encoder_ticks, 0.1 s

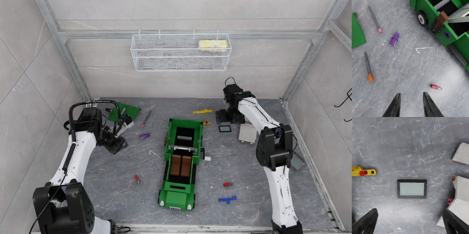R joints 13 140 128 -62 3 10, 526 -192 73, 26 1 -96, 3 -100 0, 89. L joints 7 85 71 -55 23 46, 338 284 179, 37 -35 -86, -68 -73 0, 33. Camera -111 65 899, 63 0 -78, 0 -100 0
2194,3641,3500,1341,2079,2163,89,2130,3011,2856,1422,2306,2572,33

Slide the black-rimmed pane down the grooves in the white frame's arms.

2194,3641,3500,1341,2079,2163,90,2130,3008,2854,1430,2309,2572,33
